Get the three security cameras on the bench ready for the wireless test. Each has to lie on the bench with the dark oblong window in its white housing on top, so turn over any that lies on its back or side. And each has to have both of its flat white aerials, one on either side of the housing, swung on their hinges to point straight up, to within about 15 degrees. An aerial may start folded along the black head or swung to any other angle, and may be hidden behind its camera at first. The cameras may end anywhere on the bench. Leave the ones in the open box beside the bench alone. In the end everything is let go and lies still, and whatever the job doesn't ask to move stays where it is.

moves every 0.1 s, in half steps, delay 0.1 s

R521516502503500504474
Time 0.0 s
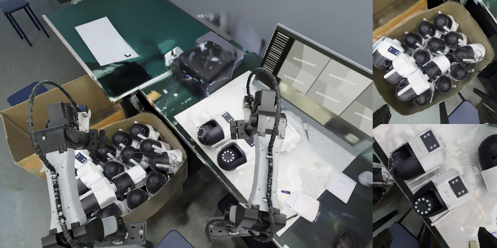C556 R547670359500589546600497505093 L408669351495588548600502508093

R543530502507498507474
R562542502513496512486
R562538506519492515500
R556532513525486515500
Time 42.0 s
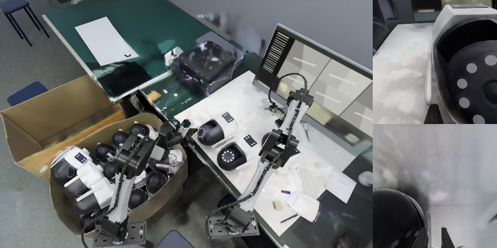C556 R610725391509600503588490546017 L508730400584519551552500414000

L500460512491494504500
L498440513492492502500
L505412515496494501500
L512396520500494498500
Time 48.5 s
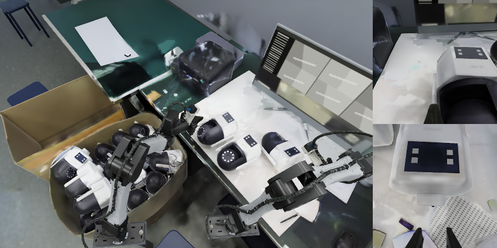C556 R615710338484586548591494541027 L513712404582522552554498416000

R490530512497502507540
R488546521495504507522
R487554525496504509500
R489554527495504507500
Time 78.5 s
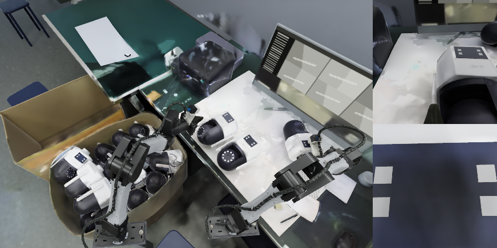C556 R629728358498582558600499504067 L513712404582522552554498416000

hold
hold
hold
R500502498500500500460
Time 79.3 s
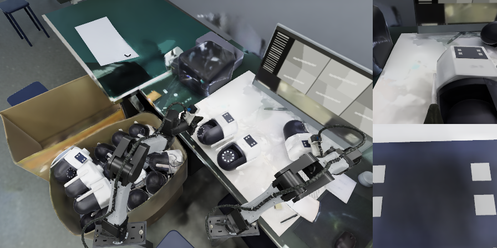C556 R629728358499582558600499504047 L513712404582522552554498416000

R498502498500500500460
R489500498500508500490
R481498498500518500490
R467498500498532500490
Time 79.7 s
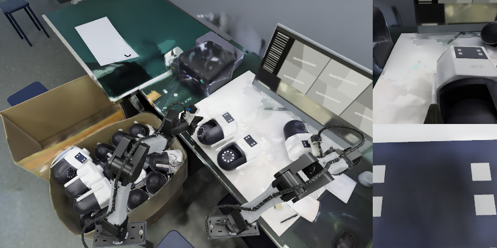C556 R629728357501581558600498502047 L513712404582522552554498416000

R458494502498542502490
R448494504497548507490
R442494507500550512490
R439494510503552514490
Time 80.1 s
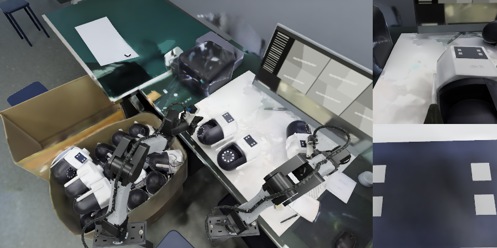C556 R626728357517581556598492483047 L513712404582522552554498416000

R437494513505552515490
R440494518505552513490
R445494521505552513490
R447494523506554511490
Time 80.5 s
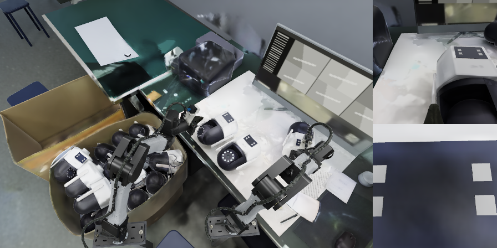C556 R618728358529582550590493458047 L513712404582522552554498416000

R450494524506552509490
R455494529506550509490
R457494531506550509490
R462494534505550507490
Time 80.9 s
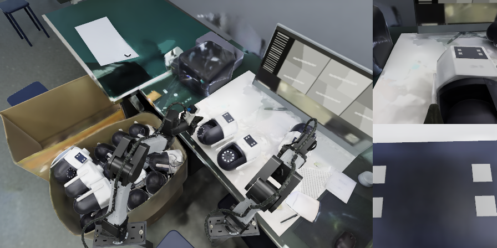C556 R612728361540582540576495435047 L513712404582522552554498416000

R467494537507550505490
R471494540507552505490
R476494545507552505490
R482494551507554505490
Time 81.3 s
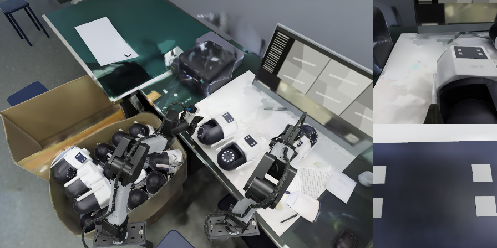C556 R607728365549582529557494418047 L513712404582522552554498416000

R486494554509552502490
R493494556509552502490
R498496560510554500490
R502498559512552500490
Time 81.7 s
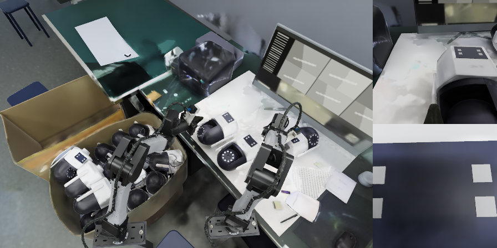C556 R604728371555583514535492407047 L513712404582522552554498416000

R507498554514546499490
R510500549514540499490
R512500540514528499490
R514500538514522497490
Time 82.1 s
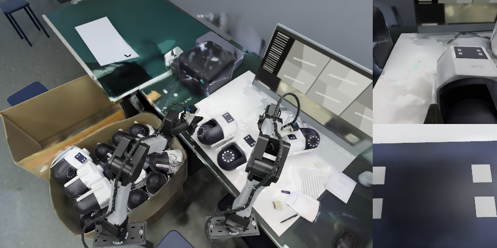C556 R602728377557582502515492401047 L513712404582522552554498416000

R514500538514520497490
R514502540512520498490
R515502542510520498490
R515504542512520498490
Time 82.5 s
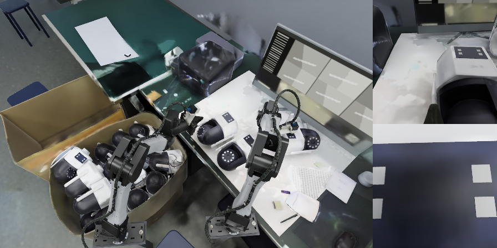C556 R602728379556582497505493400047 L513712404582522552554498416000

R516504540512516498490
R517504533511510496490
R516504529512506498490
R516504527512504498490
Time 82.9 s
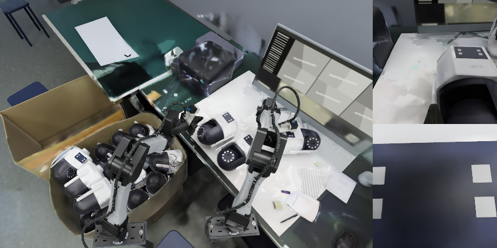C556 R602728381556582493498493400047 L513712404582522552554498416000

R518504527510502498490
R518504527510502498490
R518504527509500496490
R518504527509500496490
